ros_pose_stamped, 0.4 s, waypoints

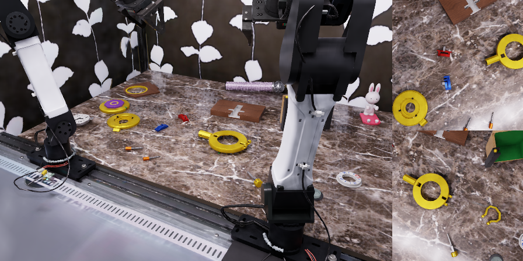R 252 -167 331, 44 22 -87, 42 -91 -1, 94. L 255 165 331, 44 -20 -87, -40 -92 1, 94. Camera -500 -400 527, 76 44 -48, 49 -87 -1
right_pose: {position: {x: 0.2524, y: -0.1670, z: 0.3311}, orientation: {x: -0.945, y: -0.206, z: -0.246, w: 0.060}}
right_gripper: {position: 0.0942}
left_pose: {position: {x: 0.2545, y: 0.1645, z: 0.3313}, orientation: {x: 0.947, y: -0.197, z: 0.246, w: 0.057}}
left_gripper: {position: 0.0942}

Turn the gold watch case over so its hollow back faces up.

right_pose: {position: {x: 0.2605, y: -0.1503, z: 0.3305}, orientation: {x: -0.940, y: -0.217, z: -0.255, w: 0.061}}
left_pose: {position: {x: 0.2603, y: 0.1490, z: 0.3317}, orientation: {x: 0.941, y: -0.217, z: 0.253, w: 0.058}}
